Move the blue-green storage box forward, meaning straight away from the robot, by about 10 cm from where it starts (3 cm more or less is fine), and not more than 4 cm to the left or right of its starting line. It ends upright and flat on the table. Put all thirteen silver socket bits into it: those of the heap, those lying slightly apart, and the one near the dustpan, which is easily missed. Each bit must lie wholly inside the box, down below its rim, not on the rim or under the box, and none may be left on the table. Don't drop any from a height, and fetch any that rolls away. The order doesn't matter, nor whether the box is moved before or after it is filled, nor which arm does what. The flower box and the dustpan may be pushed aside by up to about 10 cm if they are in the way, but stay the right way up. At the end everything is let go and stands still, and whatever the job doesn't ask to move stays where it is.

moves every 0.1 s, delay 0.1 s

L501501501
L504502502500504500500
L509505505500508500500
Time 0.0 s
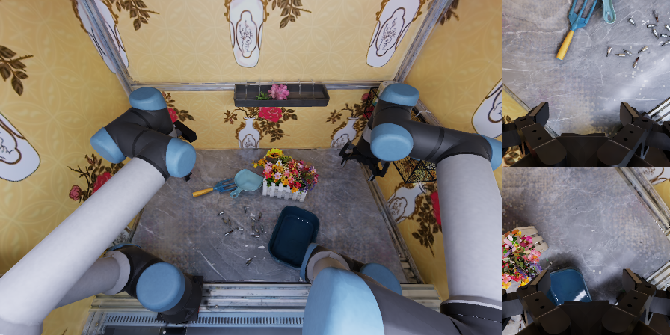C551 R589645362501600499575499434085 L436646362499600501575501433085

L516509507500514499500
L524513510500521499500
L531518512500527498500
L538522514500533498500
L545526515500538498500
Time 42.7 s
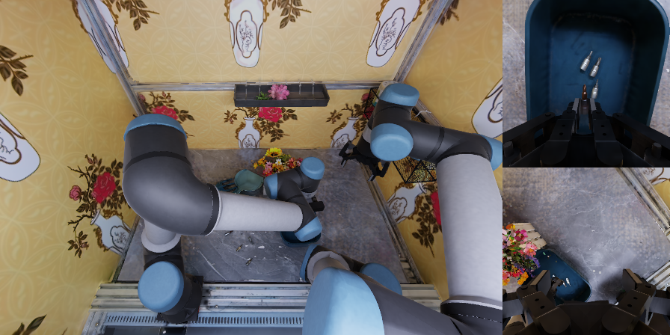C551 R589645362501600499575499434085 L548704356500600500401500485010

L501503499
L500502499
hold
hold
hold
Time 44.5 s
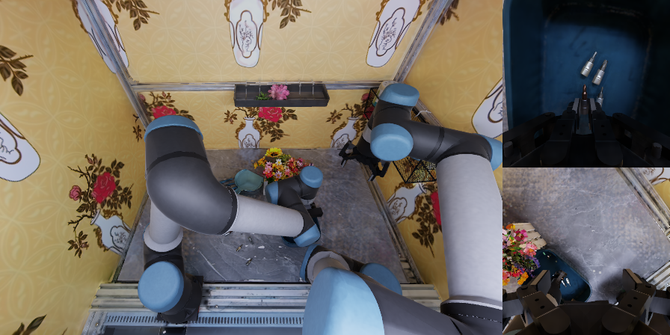C551 R589645362501600499575499434085 L549715356499600500401499484010

L499490500500500500516
L499483500500500500506
L500478501
L500474500
L499473500
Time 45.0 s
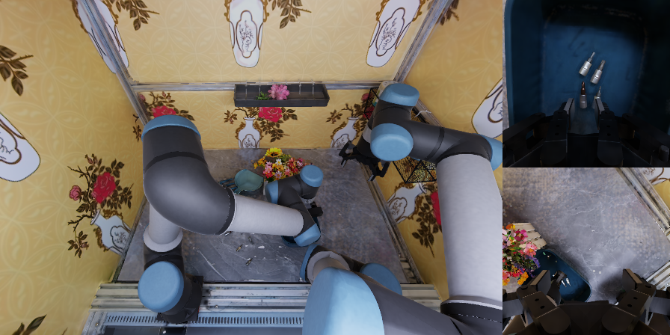C551 R589645362501600499575499434085 L548713356499600500401499484026

L498472500
L499477500
L497477499
L496477499
L495476498
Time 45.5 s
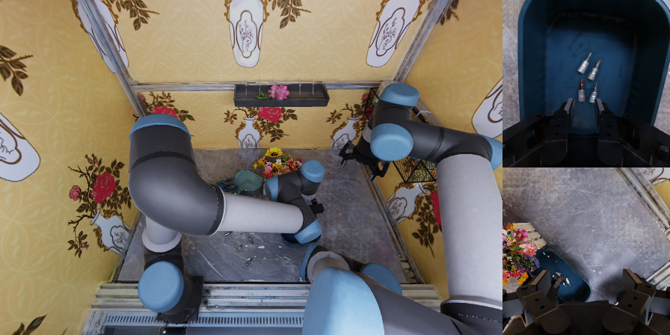C551 R589645362501600499575499434085 L547706355499600500401499484026

L495479499
L497483499
L499488500
L500492500
L501494500
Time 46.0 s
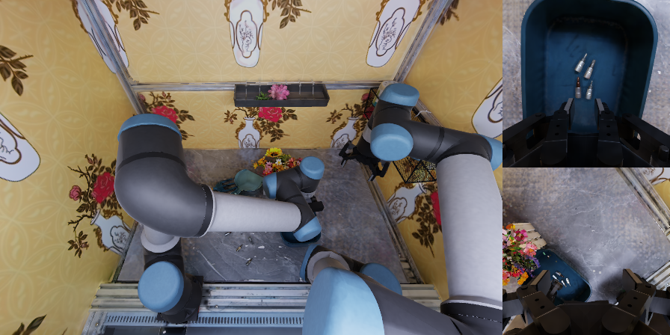C551 R589645362501600499575499434085 L546702355499600500401499484026

L501495500
L501495501
L501496501
L501497501
hold
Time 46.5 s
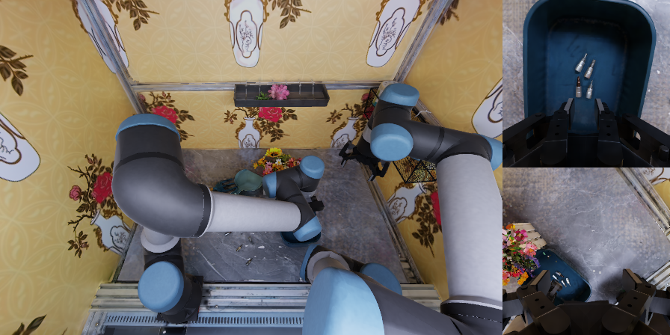C551 R589645362501600499575499434085 L546701355499600500401499484026

hold
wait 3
L493500497500498500500
L475499489500494500500
L448498478500487500500
L419500466500479500500
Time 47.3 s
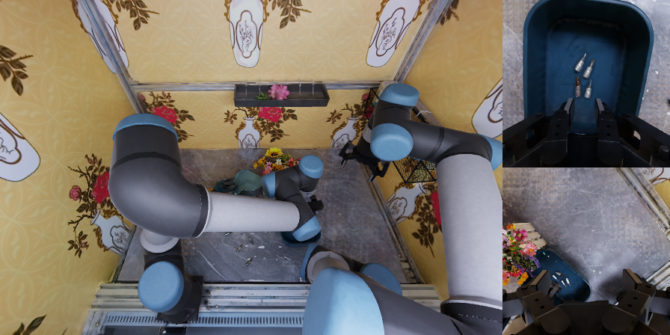C551 R589645362501600499575499434085 L544700354500600500402500482026

L395504456500473500500
L379511450500469500500
L403511460500476500500
L404517461500476500500
L414520466500479500500
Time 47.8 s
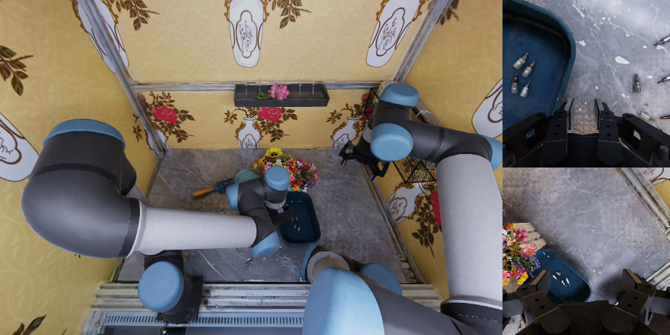C551 R589645362501600499575499434085 L519700344500600500408500460026

L429519472500482500500
L449515480500487500500
L468510487500492500500
L483507492500496500500
L491504496
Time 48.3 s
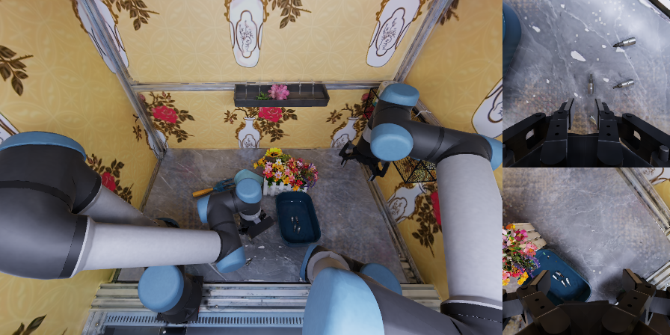C551 R589645362501600499575499434085 L497705336500600500417500444026

L496503497
L498502498
L499502499
L499501499
hold
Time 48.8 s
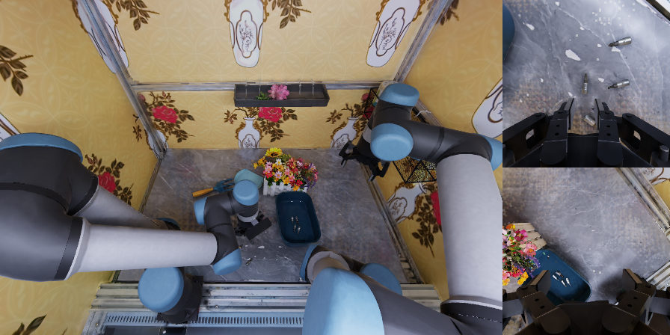C551 R589645362501600499575499434085 L496706335500600500418500443026

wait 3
L501505499
L502511498
L503517497500501500500
L503521497
L503524496500502500500
L503525496
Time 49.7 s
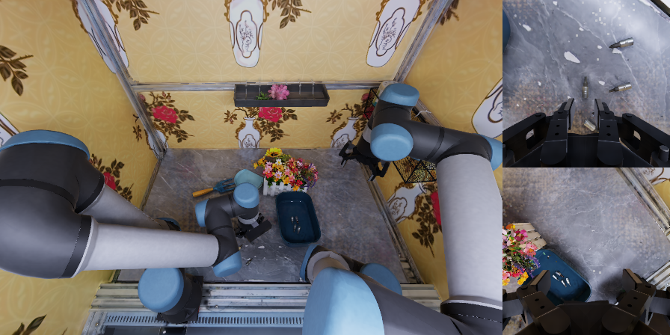C551 R589645362501600499575499434085 L496709334500600500418500443026

L502522496
L501522497
L500520498
L500520499
L500516500
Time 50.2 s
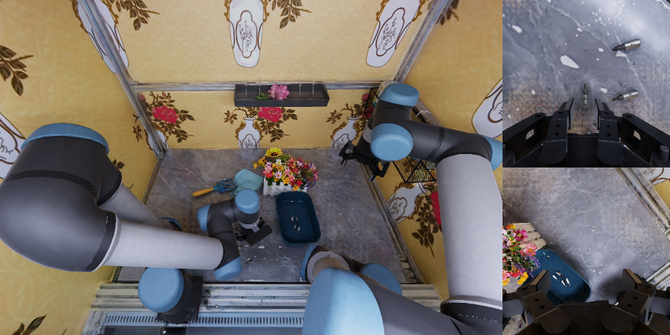C551 R589645362501600499575499434085 L497715333500600500417500444026

L500513500
L500510500
L499507500
L499505500
L499503500500501500474
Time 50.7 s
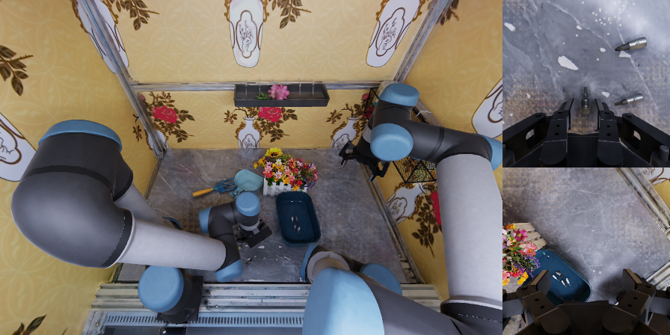C551 R589645362501600499575499434085 L497719333500600500417500444026

L499502500500501500474
L500500500500501500474
L500498500500500501475
L500492500499500501490
L500486500499500501490
